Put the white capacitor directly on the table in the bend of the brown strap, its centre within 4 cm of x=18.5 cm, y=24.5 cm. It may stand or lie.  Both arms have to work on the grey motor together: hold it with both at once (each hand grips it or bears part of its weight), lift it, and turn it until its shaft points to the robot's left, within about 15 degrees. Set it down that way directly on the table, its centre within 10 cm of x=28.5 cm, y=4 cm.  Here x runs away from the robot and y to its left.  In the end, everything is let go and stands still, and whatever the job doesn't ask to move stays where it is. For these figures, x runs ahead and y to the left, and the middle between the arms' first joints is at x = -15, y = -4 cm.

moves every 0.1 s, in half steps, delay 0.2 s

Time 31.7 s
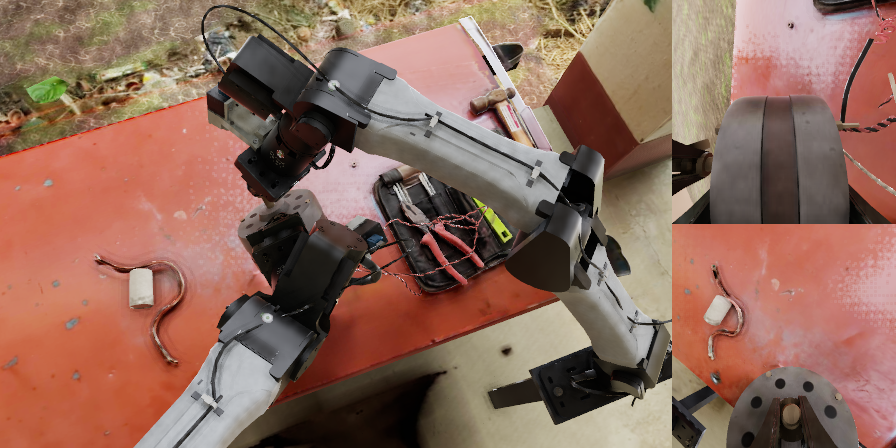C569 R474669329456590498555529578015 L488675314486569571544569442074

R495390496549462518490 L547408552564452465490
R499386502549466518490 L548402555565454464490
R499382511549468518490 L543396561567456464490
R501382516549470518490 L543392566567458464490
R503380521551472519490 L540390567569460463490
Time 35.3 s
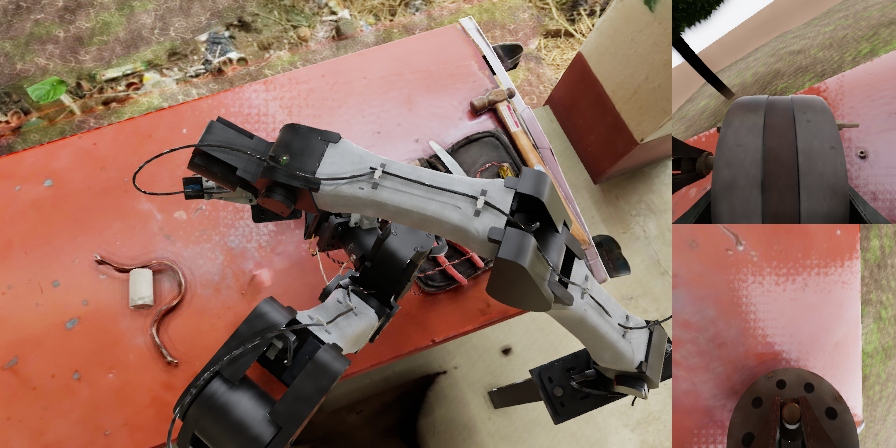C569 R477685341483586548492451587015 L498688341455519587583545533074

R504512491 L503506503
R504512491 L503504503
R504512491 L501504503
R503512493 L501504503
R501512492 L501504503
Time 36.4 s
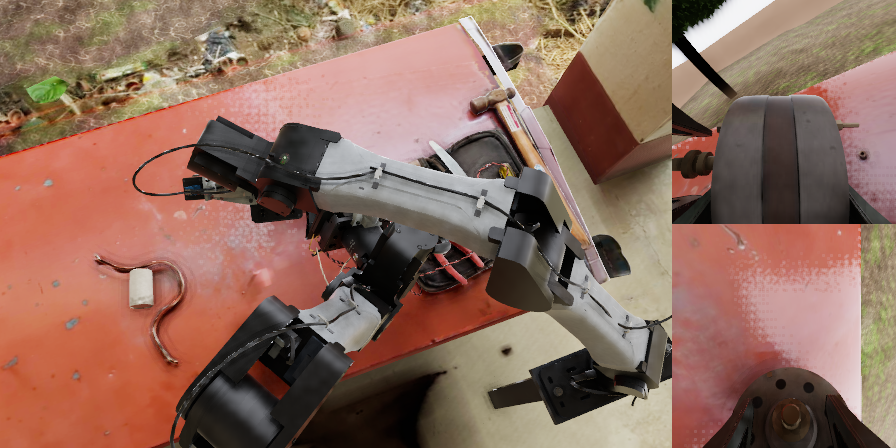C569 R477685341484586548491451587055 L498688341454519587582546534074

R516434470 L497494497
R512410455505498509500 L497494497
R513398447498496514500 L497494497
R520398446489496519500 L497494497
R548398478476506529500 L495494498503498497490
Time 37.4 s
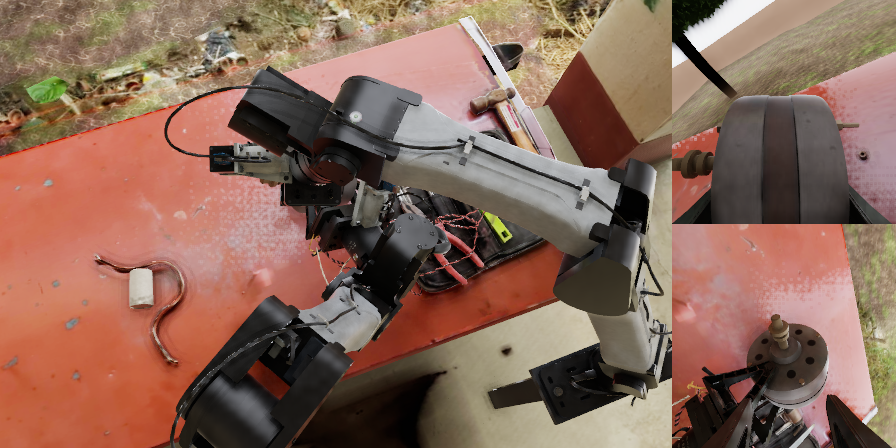C569 R490662335473590534502465594055 L498688341454519587583545534074

R555412433448498551500 L472496494515500467490
R562422445460504545500 L470498493515502463490
R583442459479514532500 L468500492516504461490
R604458468493524521500 L468504492514504460490
R619476471496528509500 L473504492512504464490
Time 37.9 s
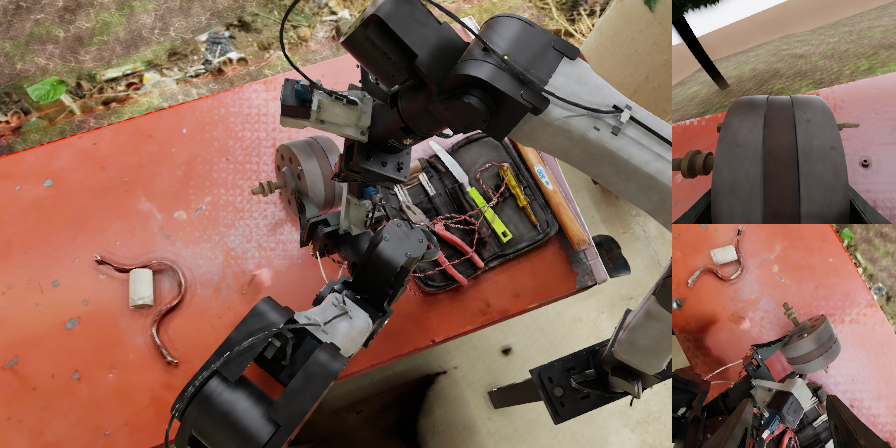C569 R505644328446584512514495599055 L494689339455518588588524541074

R625486471497532503500 L475506493510506467490
R600498478496526498500 L478506495508506473490
R579506481495520496500 L483504494505508480490
R544510491497512497500 L488502497501508489490
R527512495496506498500 L491500496498508495490
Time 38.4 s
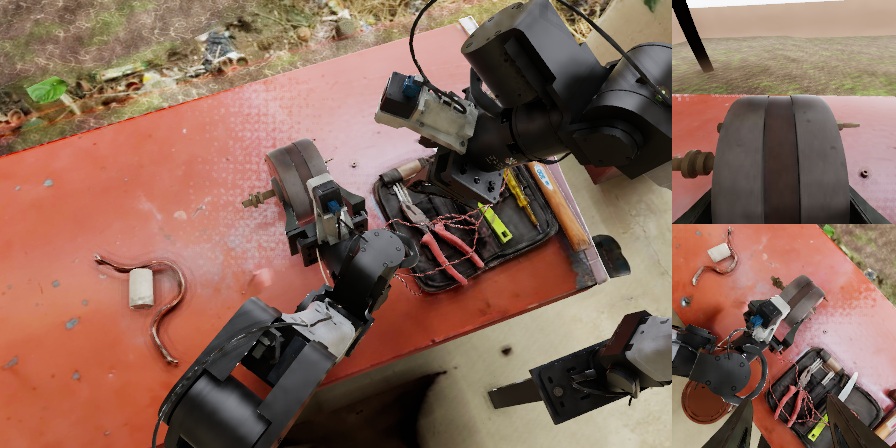C569 R524639323446582519529497596055 L491690338458518589590501543074

R517510497 L491500496498506495490
R515508496 L491500496500506496490
R513506495 L491500496500506496518
R511506494 L491500496498506495518
R509500495 L490500498498504495516
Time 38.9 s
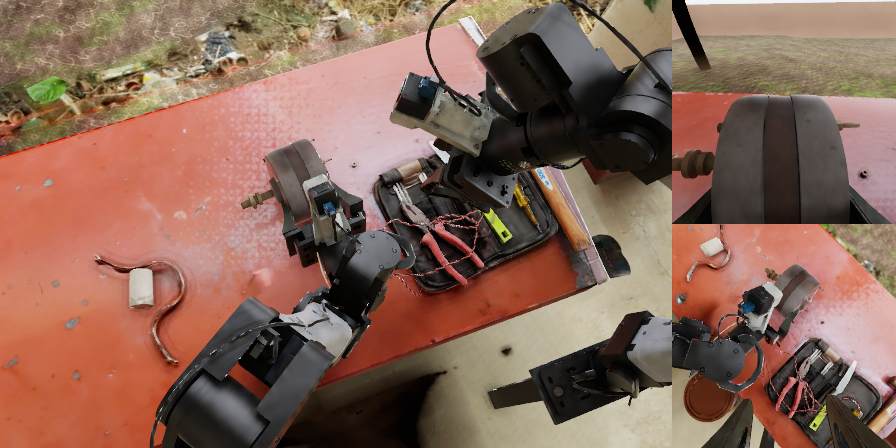C569 R527640323448583520533498594055 L490691338459519589591500542075

R507500494 L494500495498504495500
R506500496 L496498494500506496500
R506500496 L498496495500506496500
R506500496 L498498495500506496500
R507500494 L496498494500506496500
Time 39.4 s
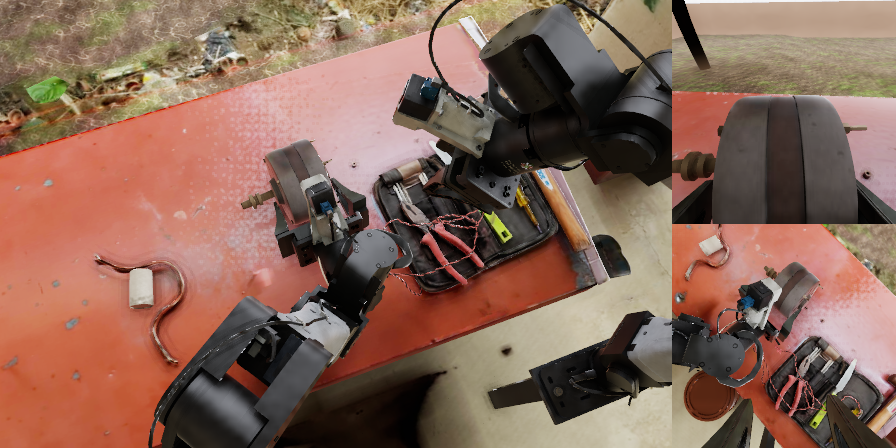C569 R528641323449583520533498594055 L490691338459519589591500542091

R507500494 L496498494500506496500
R504500495 L496498494499504497500
R502502495 L495498496499504497500
R502504495 L496498494499504497500
R502504496 L495498496499504497500
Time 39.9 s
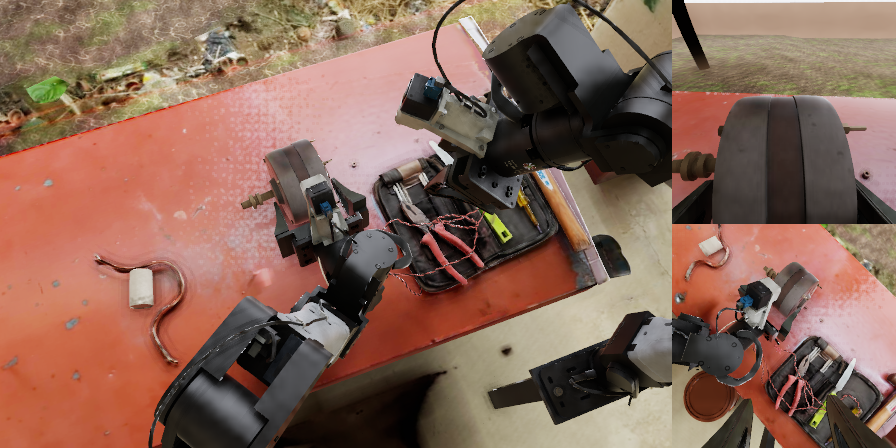C569 R528640322448583521533498594055 L490691338459519589591499542091

R502502496 L495498496499504497500
R502500496 L495498496500504496500
R502500496 L496498494499504497500
R502500496 L495498496499504497500
R502500496 L495498496499504497500
R502500496 L496498494499504497500
R502500496 L496498494499504497500
R500500496 L495498496500504496500
L495498496499504497500
L496498494499504497500
L496498494499504497500
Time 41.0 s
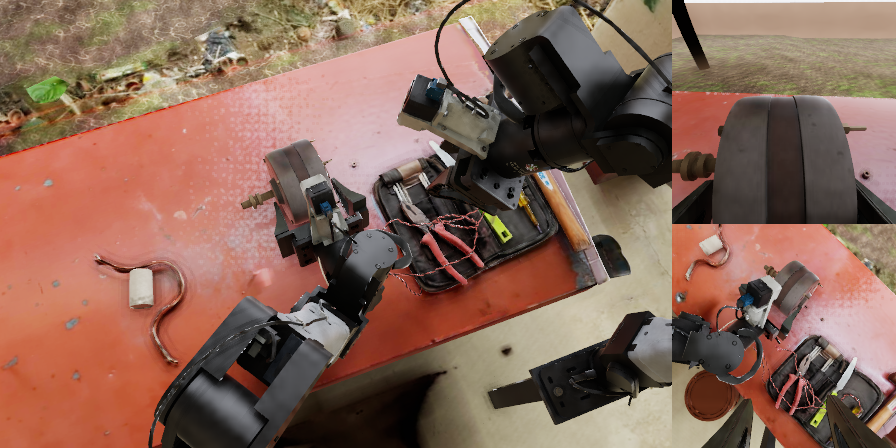C569 R529641322448583520534498594055 L490691338459519589591499542091

L495498496500504496500
L501496483497504497500
L507494470497504497500
L516486450500504496500
L522478437502504495500
L528470429502502495500
L522466427502500495500
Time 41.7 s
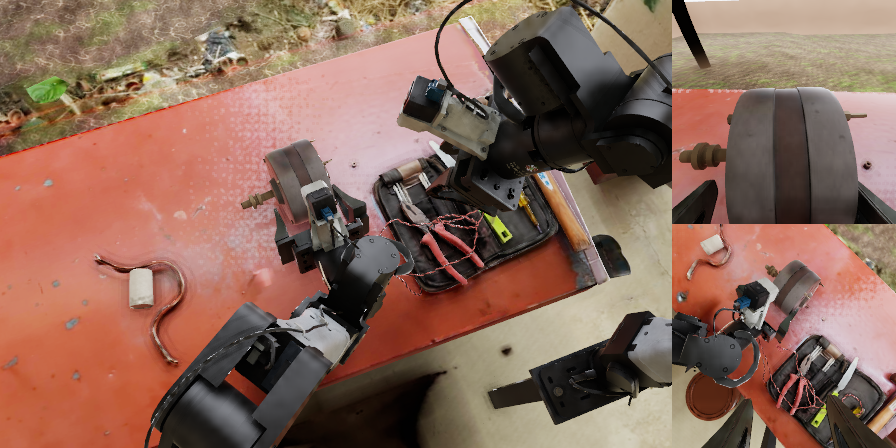C569 R529641322448583520533499594055 L491691335459520589591501541091

L518450431506498492500
L515438434508498493500
L508440449509498491500
L505450460507498490500
L496474474504498491500
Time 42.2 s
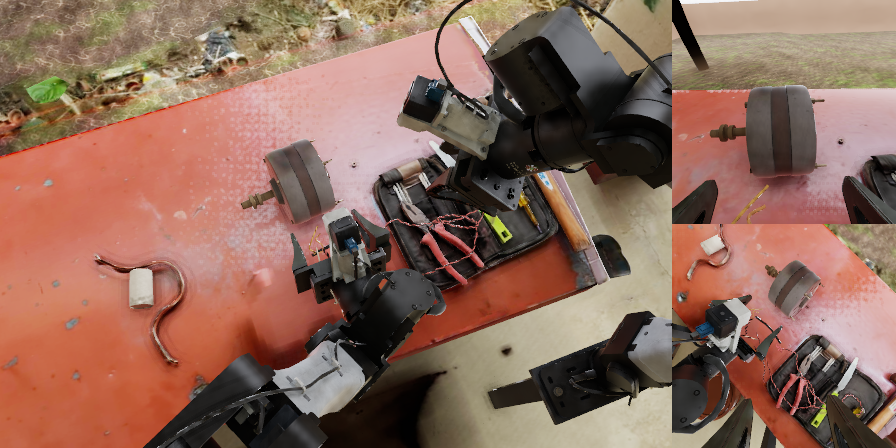C569 R529641322448583520533498594055 L497683323461520590592502539091

L497488483504498491500
L496492489503500493500
L498494490502502495500
L498494490
L498494490
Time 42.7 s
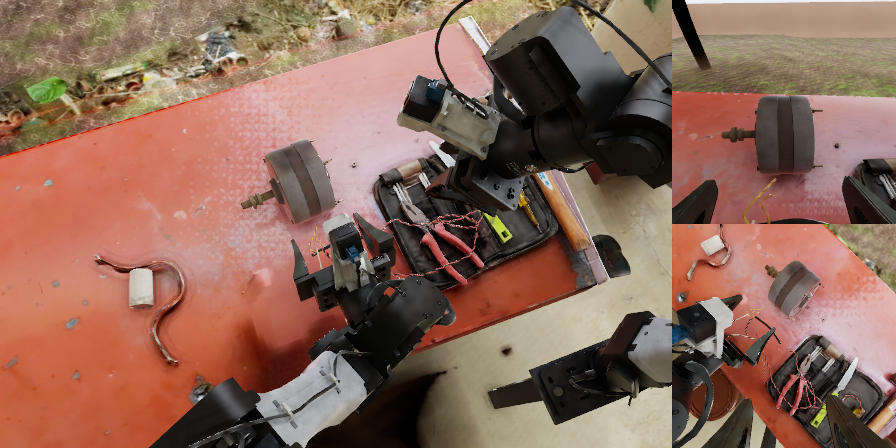C569 R529641322448583520533498594055 L498679320460519589591500541091

L498494490
L498494490
L498494490
L500496491
L500500496
hold
L501504498
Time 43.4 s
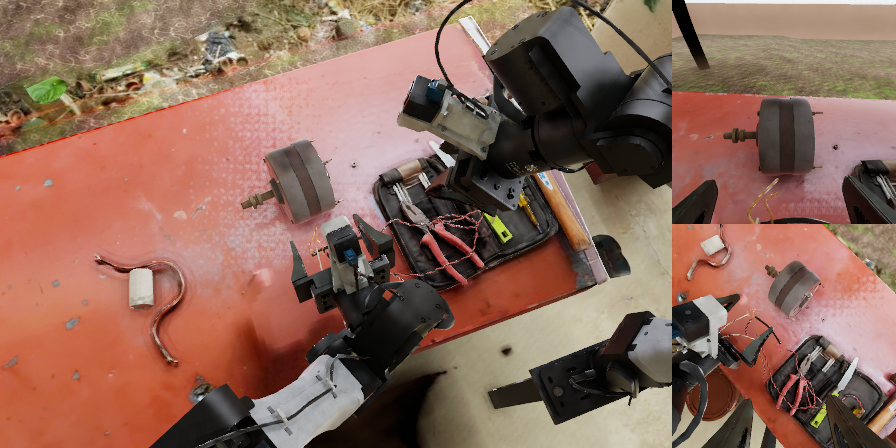C569 R529641322448583520533498594055 L497678319460519590591498541091

L501504498
L501504498
L501504498
L501504498
hold
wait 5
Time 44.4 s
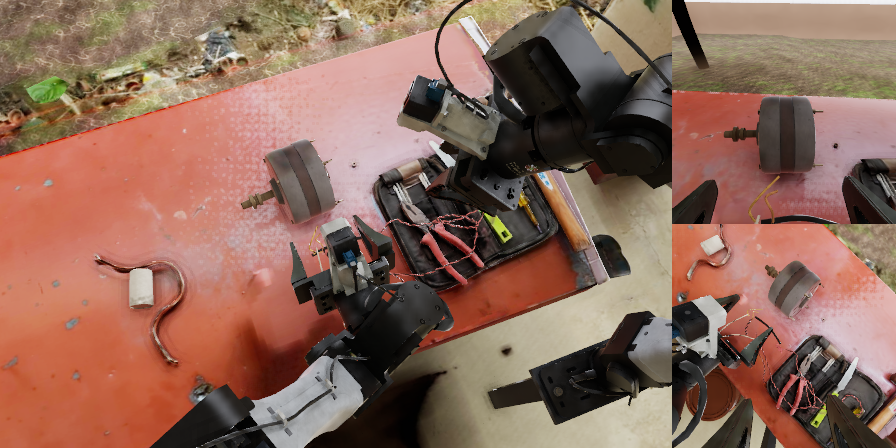C569 R529641322448583520533498594055 L497678318460519590591498541091

hold
hold
hold
hold
hold
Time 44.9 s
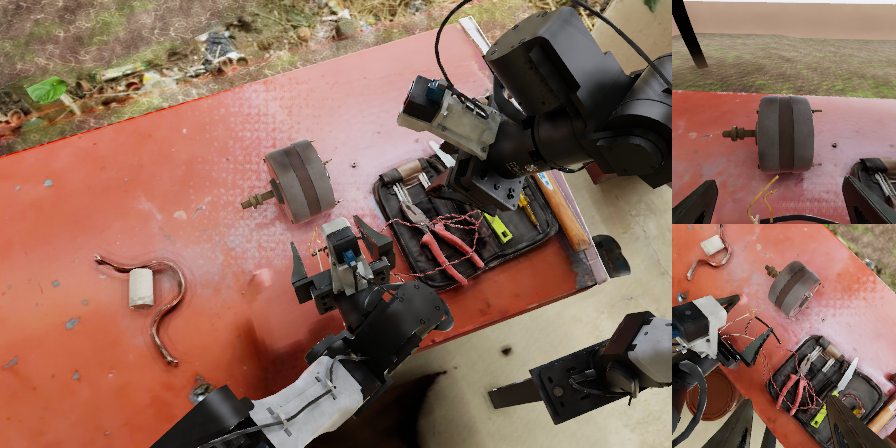C569 R529641322448583520533498594055 L497678318461519590592498540091

hold
hold
hold
hold
hold
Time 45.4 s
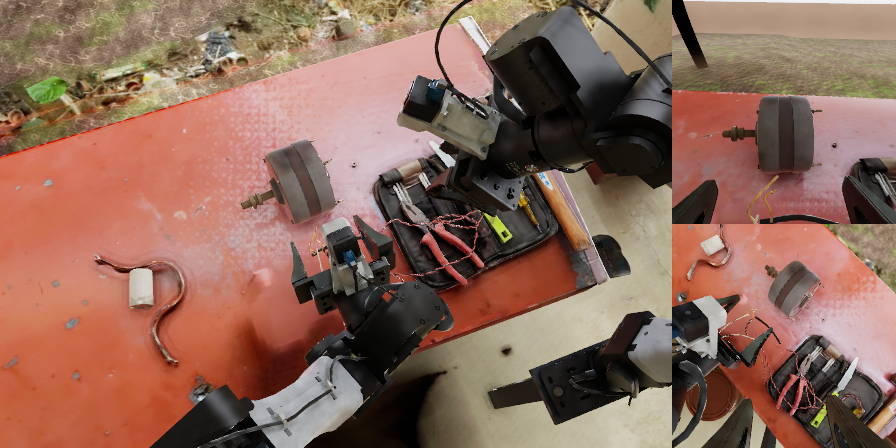C569 R529641322448583520533498594055 L498678318461519590592498540091

done
